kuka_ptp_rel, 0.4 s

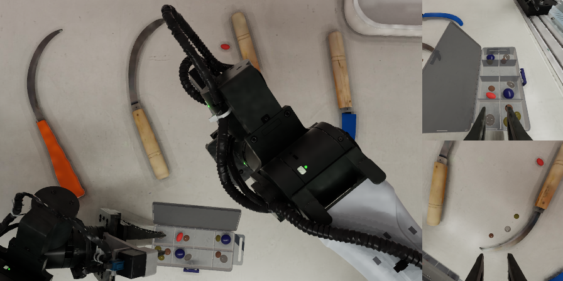R joints 38 106 84 -51 0 -1, 327 -55 113, 22 17 -96, 62 -78 1, 25. L joints -30 92 15 27 52 46, 156 63 33, -6 -88 -47, -100 8 -3, 24. Camera 277 0 676, 7 -3 -100, 0 -100 4

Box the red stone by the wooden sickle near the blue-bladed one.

R: PTP_REL {A1 -5.91, A2 11.45, A3 12.32, A4 -1.94, A5 -5.28, A6 -14.50}
R: GRIP(25.0)
L: GRIP(23.9)
